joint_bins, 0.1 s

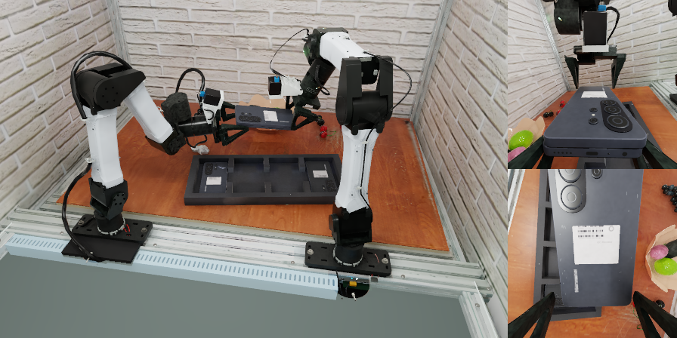R joints 17 99 99 -77 -23 -87, 323 -132 216, 7 42 -90, 95 25 19, 92. L joints -29 99 32 75 47 6, 292 4 208, 25 -96 10, -94 -27 -20, 78. Camera -601 -174 701, 80 13 -59, 16 -99 0

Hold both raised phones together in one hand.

128 128 127 130 128 128 255 128 128 128 128 128 128 103
